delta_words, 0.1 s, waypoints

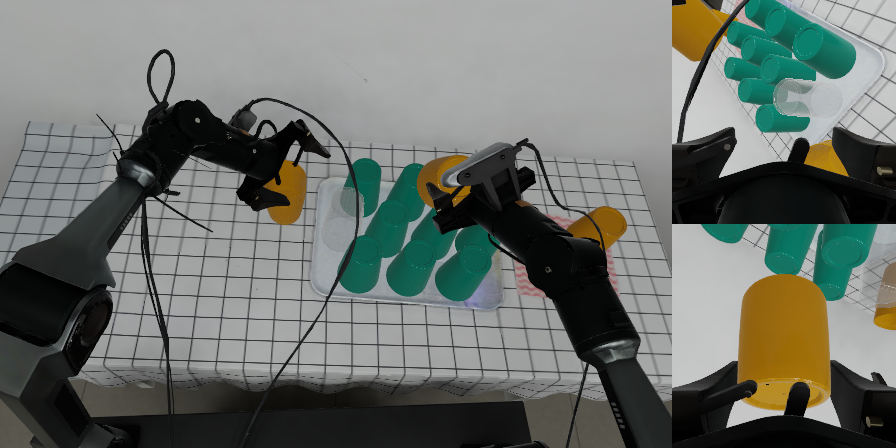R 217 549 361, -27 53 80, -86 24 -45, 71. L -9 624 403, 68 71 17, -58 67 -46, 99. Camera 838, 7 89 45, 100 -8 0

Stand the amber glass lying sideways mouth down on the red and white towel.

R right 47 down 5 away 16 tipnear 3 cw 11 tipleft 3 close 41 L left 6 down 6 away 7 tipaway 5 cw 3 tipleft 7 open 1
